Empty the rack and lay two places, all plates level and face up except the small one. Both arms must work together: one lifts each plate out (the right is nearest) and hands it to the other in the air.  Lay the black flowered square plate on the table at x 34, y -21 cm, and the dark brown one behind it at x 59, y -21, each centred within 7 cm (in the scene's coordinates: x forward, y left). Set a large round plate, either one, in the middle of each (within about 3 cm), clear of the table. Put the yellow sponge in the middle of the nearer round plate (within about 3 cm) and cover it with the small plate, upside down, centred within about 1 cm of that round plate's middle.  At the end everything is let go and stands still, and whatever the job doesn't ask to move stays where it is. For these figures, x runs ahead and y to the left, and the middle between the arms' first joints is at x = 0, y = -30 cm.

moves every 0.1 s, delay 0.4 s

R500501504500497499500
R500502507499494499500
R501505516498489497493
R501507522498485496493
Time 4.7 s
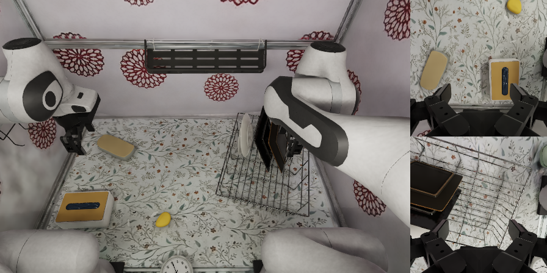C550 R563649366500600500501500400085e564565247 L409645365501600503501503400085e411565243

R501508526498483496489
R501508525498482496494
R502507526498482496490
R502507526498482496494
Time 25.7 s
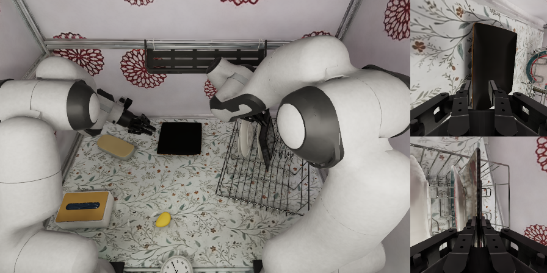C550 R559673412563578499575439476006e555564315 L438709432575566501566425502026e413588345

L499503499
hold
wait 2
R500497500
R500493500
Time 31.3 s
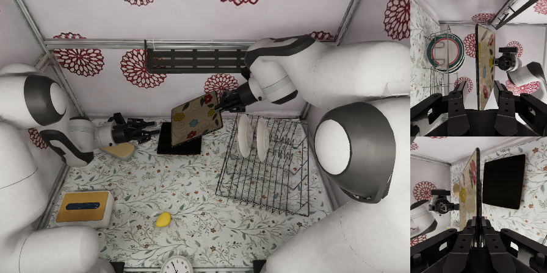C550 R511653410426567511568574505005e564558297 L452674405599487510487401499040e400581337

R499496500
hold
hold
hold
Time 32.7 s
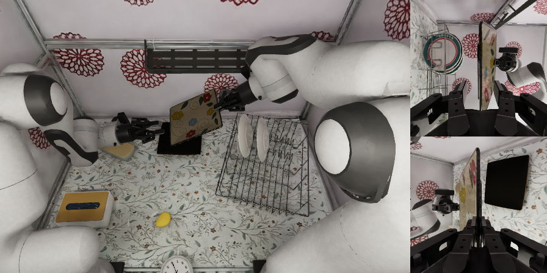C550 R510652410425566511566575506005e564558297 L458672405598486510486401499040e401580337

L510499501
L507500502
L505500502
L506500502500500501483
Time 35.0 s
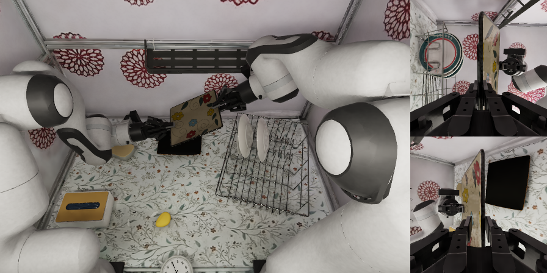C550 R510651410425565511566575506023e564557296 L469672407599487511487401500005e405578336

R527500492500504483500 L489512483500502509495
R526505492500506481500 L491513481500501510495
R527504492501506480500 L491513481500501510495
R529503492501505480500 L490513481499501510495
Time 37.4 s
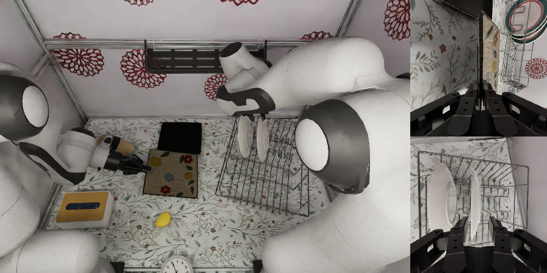C550 R552667412541591508589461476032e558559303 L445701373586552502552414502005e408565316

R501504504500500496500 L498500497
R500504502499500497500 L498501498
R498502502
R500499501 L499499501
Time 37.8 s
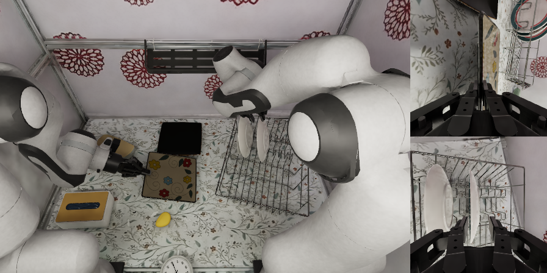C550 R552669414547588506586456475032e557561308 L444703371584555501555416502005e408564315

hold
hold
hold
hold
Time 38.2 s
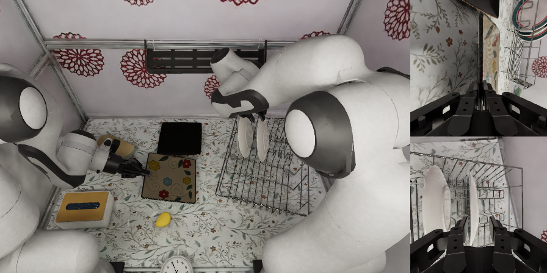C550 R552670414550586505584453474032e556561310 L443703371583556501555417502005e408564314

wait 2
R501504500 L500502500
R503508500 L500505500
R506517500 L501512500
R509522501 L502517501
R510522500 L502517502
R509518501501499499500 L502514502
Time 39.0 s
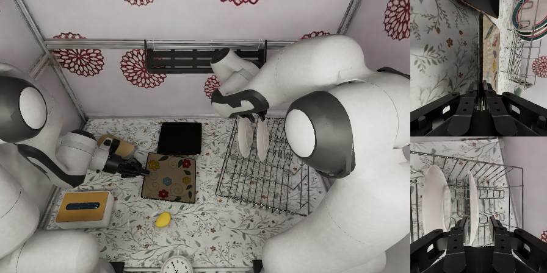C550 R553670414550587505585453475032e556561310 L443703371583556501556417501005e408564314

R509507500501499496500 L500511501500500501514
R510501498500501493500 L499510500500500502500
R510497498498502490500 L497511500500500504511
R509497499497502487500 L495515500500500506500
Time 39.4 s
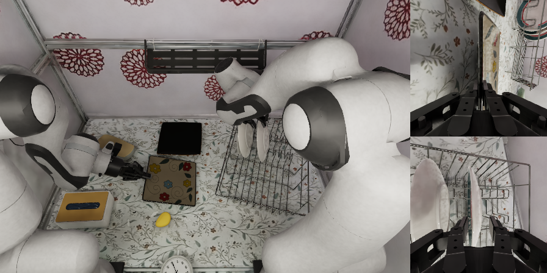C550 R556679414550587505585453475032e557563313 L443709371583555501555417501005e408567320

R505500501498501490484 L493516500500500507507
R500502502499501494484 L492514500500500506510
R498501502500500498471 L486509500500500506507
R497501502500500498481 L481506499500500506500
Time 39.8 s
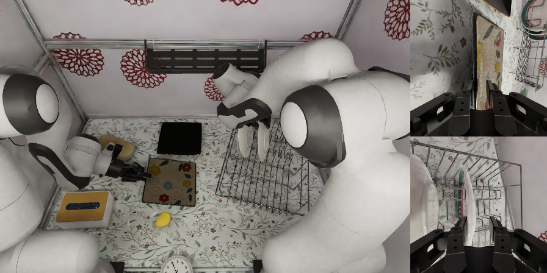C550 R560680413559581503579444475032e556563315 L442712371582558501558418501018e408568322

R497501502500500499484 L486504498500500504500
R500500502500500499491 L491497498
R501500500 L493495497
L490493498499500503500
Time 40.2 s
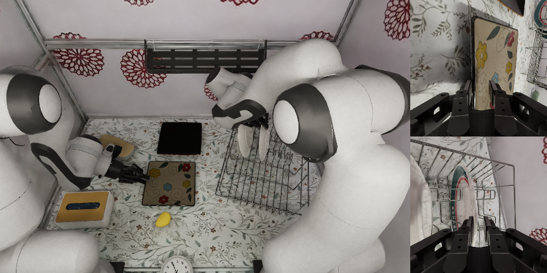C550 R560681413564577501574438476012e554565319 L438716371577564501564423501026e408569323

R500501500 L491495497
L495499497
L496500498
L497498498
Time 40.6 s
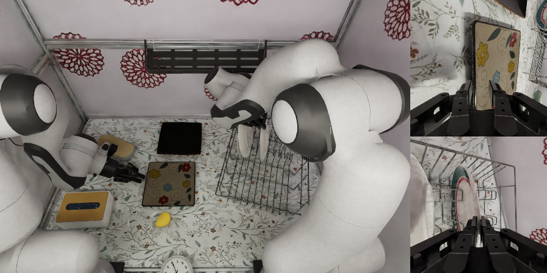C550 R559681413565576501574437476005e554566319 L434714371576565501565424501026e408567321

L497495499
L496495498
L496499498
L498503498
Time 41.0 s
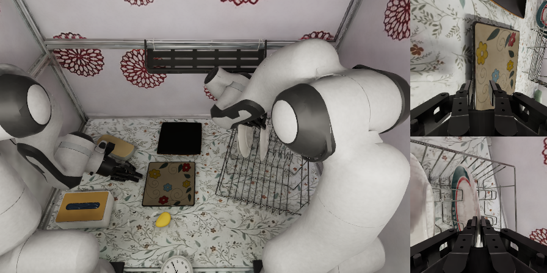C550 R559681413565576501574437476005e554566319 L432712371575566501566425501026e407566318

L499504498
L499504498
L499504498
L499504498
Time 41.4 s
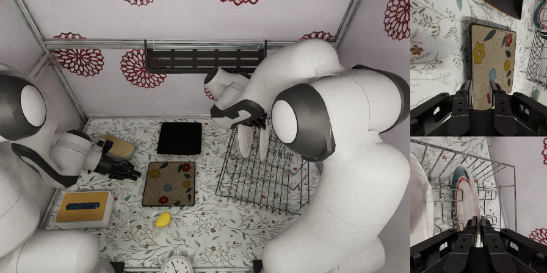C550 R559681413565576501574437476005e554566319 L431709371575566501566425501026e407564315

L499504499
L500502500
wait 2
R500497501
R499494501
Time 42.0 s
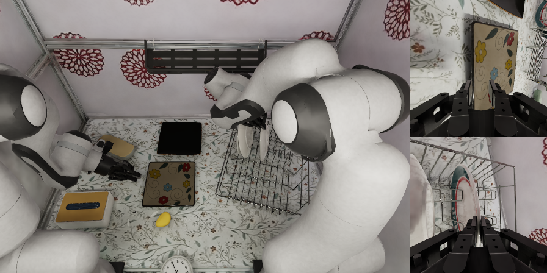C550 R559681413565576501574437476005e554565319 L431710370574567501567426502026e407565315

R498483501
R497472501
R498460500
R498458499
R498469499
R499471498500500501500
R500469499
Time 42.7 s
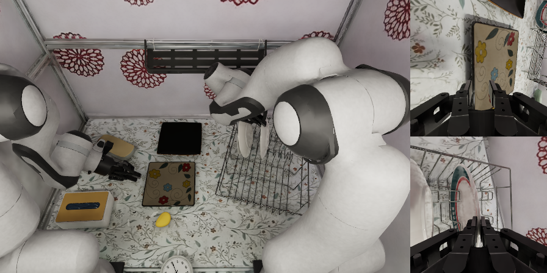C550 R559675414565576501574437476005e554564317 L431710371574567501567426501026e407565316

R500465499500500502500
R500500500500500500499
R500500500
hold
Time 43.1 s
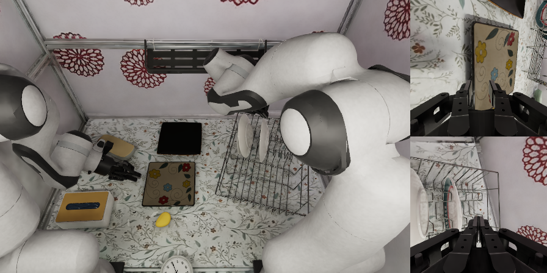C550 R559662414565576502574437475002e555562312 L431710371574567501567426502026e407565316

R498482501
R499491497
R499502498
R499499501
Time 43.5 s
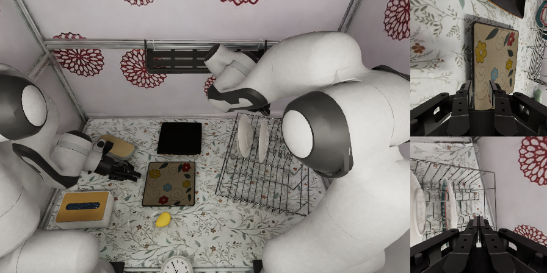C550 R560659414565576501574437475002e555562310 L431710371574567501567426502026e407565316

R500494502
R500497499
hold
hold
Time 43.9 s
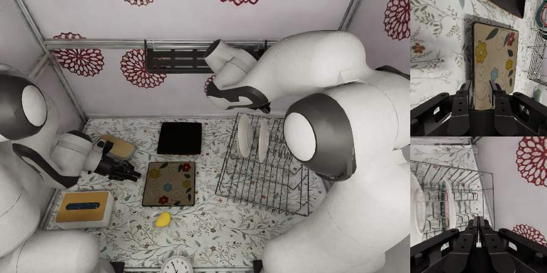C550 R559657414565576501574438475002e555561309 L431710371574567501567426502026e407565316

hold
hold
hold
hold
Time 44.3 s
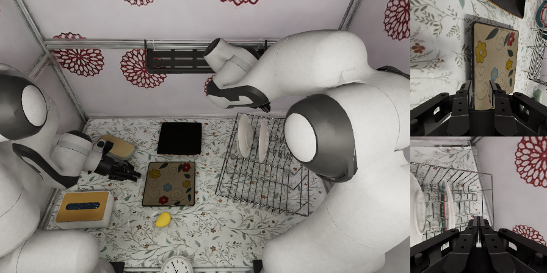C550 R559656414565576502574438475002e556561308 L431710371574567501567426502026e407565316

R498505500500501502514
R496510499
R492521498499501504518
R489529496498502505509
R492531497498502505516
R497526498499501503511
R500517499500500502509
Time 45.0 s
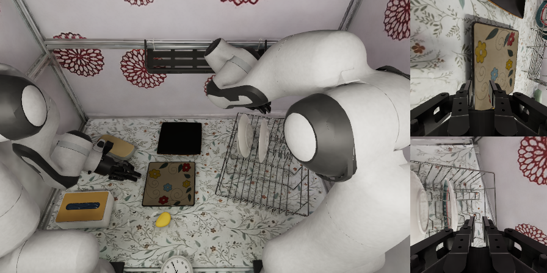C550 R558658413563578501575439475014e555561309 L431710371574567501567426502026e407565316

R504512499
R506510500
R508512500
R506511500
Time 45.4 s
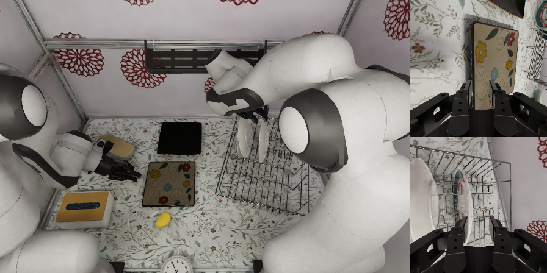C550 R555670412558581497578443474032e555563313 L431710371574567501567426502026e407565316

R503507500
R503505501
R504505501
R505507501
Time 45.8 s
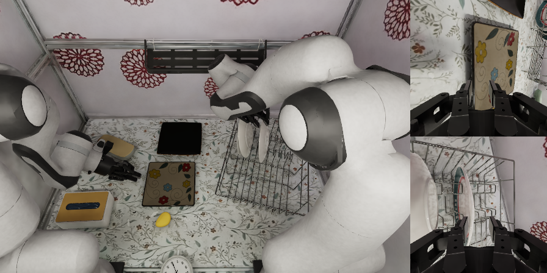C550 R557674411558582497578443474032e555563314 L431710371574567501567426502026e407565316

R504506500
R502504501500500500487
R501502501500500499487
R500502502500500499473
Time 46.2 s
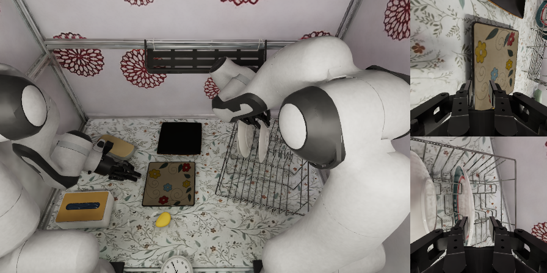C550 R559676411558582497578443474032e556563314 L431710371574567501567426502026e407565316

R500502501499500498483
R499501501499500499482
R500501501500500499492
hold
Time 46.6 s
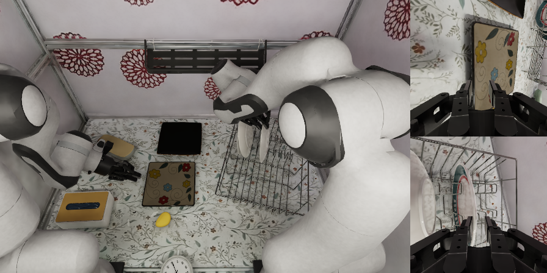C550 R559677411558581497578443474019e556563315 L431710371574567501567426502026e407565316

hold
hold
hold
hold
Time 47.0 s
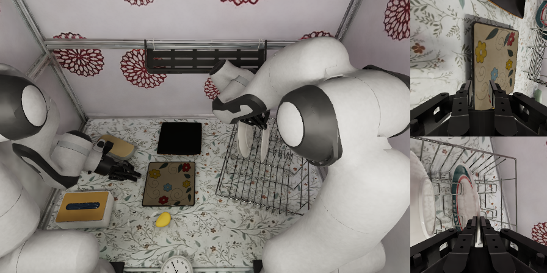C550 R559678411559581497577442474005e555564316 L431710371574567501567426502026e407565316

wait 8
R500501501500500500514
R500501501500500500512
R501503501500500500514
R501501502500501500505
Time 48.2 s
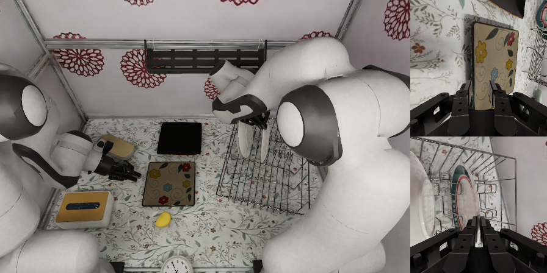C550 R559678411559580497577442475005e555564316 L431710371574567501567426502026e407565316

R501500502
R501502503500500499500
R500501502500500499488
R498500501500500499488
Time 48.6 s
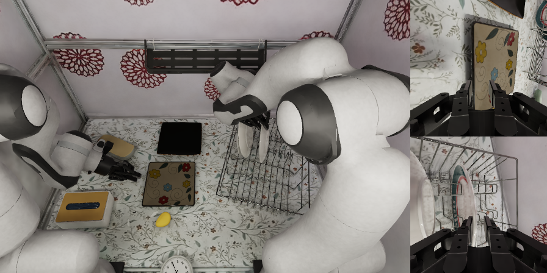C550 R560679411559580497577442475019e555564317 L431710371574567501567426502026e407565316

R498498501500500500483
R498498500500501500493
R498498500500501500494
R498498500
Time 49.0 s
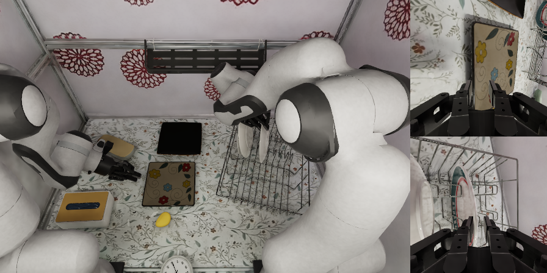C550 R561680412560580497577441475013e555565318 L431710371574567501567426502026e407565316

R498498500
R498498500
hold
hold
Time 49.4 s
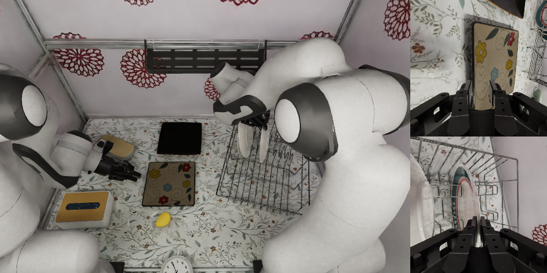C550 R561681412560580496577441475005e555565319 L431710371574567501567426502026e407565316

hold
hold
R500496501 L500500500500500500514
R499493501500500498496 L500500500500500500514
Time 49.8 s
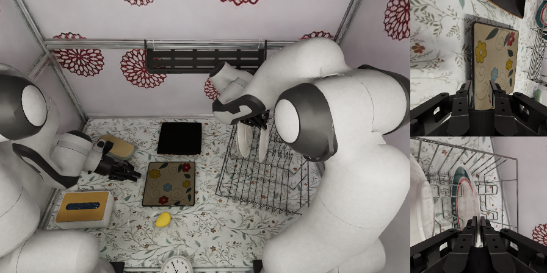C550 R560680412560580496577441474005e555565319 L431710371574567501567426502026e407565316

R498483502499500497496 L500500500500500500512
R498476502499500496496
R499467503
R500465500
R501473499499500499496
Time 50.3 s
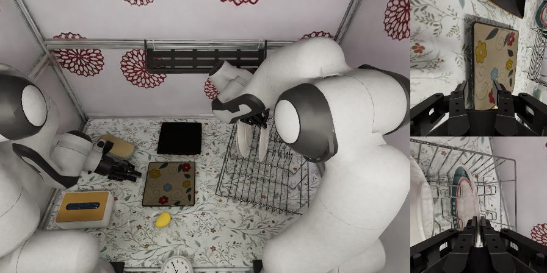C550 R559678412561579496576440474005e555565318 L431710371574567501567426502038e407565316

R502474499500499500496
R502472500
R502469499500500502496
R505468498501499506496
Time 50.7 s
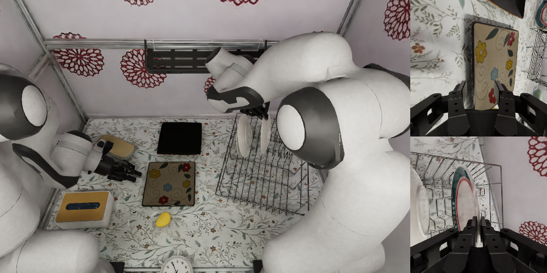C550 R559665413563577496574438475005e555563314 L431710371574567501567426502041e407565316

R506471500502498510496
R508474499503498510496
R508472498503498511496
R506473499503497513496
